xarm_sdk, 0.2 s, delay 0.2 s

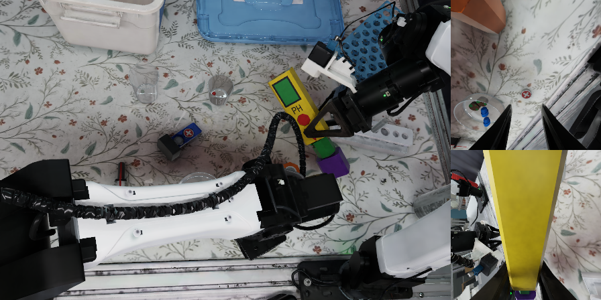R 248 -222 126, -18 68 -71, 67 -45 -60, 35. L 94 -111 44, 3 -7 -100, -89 -46 1, 44. Camera -1 3 694, 34 -12 -93, -4 -99 11
right.set_servo_cartesian([248.3, -221.9, 126.5, -139.9, -21.7, 38.9])
right.set_gripper_position(318)
left.set_servo_cartesian([94.4, -110.5, 43.6, 179.5, -4.2, -62.4])
left.set_gripper_position(401)

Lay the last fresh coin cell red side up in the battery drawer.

right.set_servo_cartesian([248.2, -221.9, 126.5, -139.9, -21.8, 38.9])
right.set_gripper_position(0)
left.set_servo_cartesian([95.0, -112.4, 47.8, 179.7, -5.6, -62.2])
left.set_gripper_position(399)
